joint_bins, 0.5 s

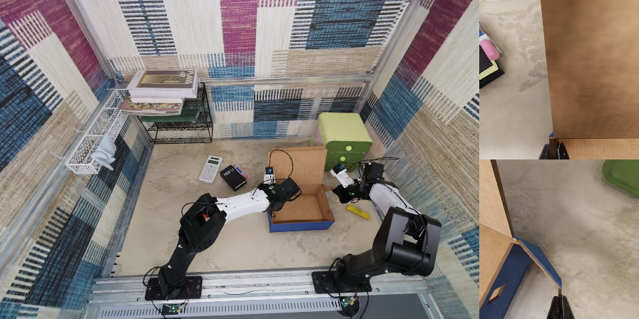R joints -23 85 52 -33 -26 -43, 330 -367 90, 49 26 -83, 44 -90 -2, 2. L joints -59 123 96 -37 -37 -51, 342 -69 89, 67 2 -74, 1 -100 -1, 5. Camera -109 46 883, 63 0 -78, -3 -100 -3

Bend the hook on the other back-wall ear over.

156 105 105 150 179 215 0 129 128 128 128 128 128 0
